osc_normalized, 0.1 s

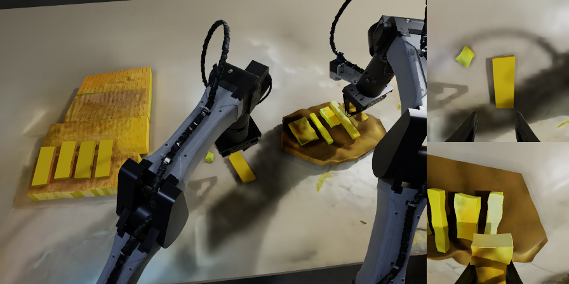R 459 -394 99, 5 -2 -100, 40 -91 4, 31. L 385 -73 82, 4 -6 -100, 29 -96 7, 44. Camera 23 22 707, 53 -6 -84, -12 -99 0

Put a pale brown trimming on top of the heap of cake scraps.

[0.006, -0.048, -0.013, -0.001, -0.010, -0.037, 0.38, -0.001, -0.014, -0.027, 0.004, 0.006, 0.010, 0.04]
